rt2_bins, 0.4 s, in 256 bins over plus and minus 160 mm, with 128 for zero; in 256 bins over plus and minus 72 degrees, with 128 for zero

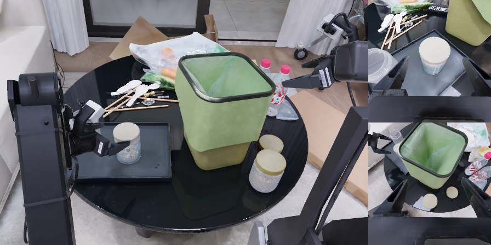R 410 -92 376, 55 61 -58, 74 -67 0, 100. L 430 344 143, 72 -55 -42, -61 -79 0, 100. Camera -130 191 719, 73 -5 -68, -1 -100 6

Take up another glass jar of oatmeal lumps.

0 128 128 128 128 128 128 1 141 118 106 128 128 128 0
